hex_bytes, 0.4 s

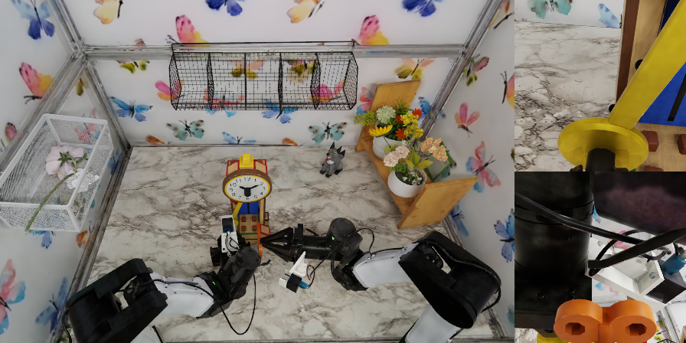R 20 690 359, -99 0 12, 1 -99 11, 7. L -77 752 425, -12 25 96, 99 -2 13, 17. Camera 867, 0 76 65, 100 0 0

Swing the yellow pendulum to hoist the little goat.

60084F8547EF79D7C6FFF800800800800800800D28
